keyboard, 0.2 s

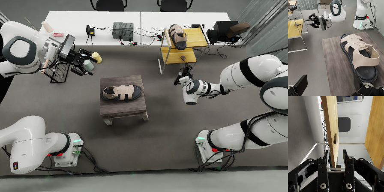R 362 751 597, 9 14 99, 7 -99 13, 39. L -271 537 405, 78 63 -7, -9 0 -100, 88. Camera 932, 2 92 40, 100 -2 0

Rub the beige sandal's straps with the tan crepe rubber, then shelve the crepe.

R> a3 f5 w1 i1 q1 l1 x1
